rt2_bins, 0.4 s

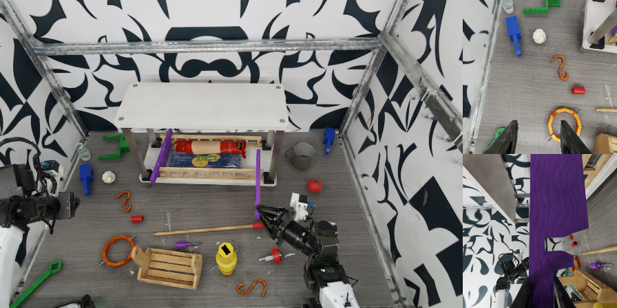R 245 -161 209, 65 76 -6, -5 -3 -100, 24. L 267 367 225, 57 6 -82, 10 -100 0, 45. Camera -110 -83 889, 63 0 -77, -1 -100 -1

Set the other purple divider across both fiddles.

0 170 126 134 127 123 130 255 128 128 128 128 128 128 134
